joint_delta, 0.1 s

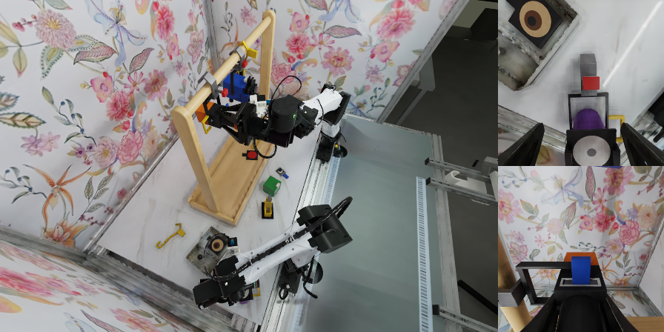R joints 69 123 137 -16 71 90, 332 123 464, 100 -3 -2, -2 -4 -100, 46. L joints 45 82 54 -65 10 105, 171 437 90, 8 -15 -98, -87 -50 1, 90. Camera 92 508 883, 22 -52 -83, -92 -38 -1

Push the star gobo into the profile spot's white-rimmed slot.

R500487446547497494486 L500500500500500500501
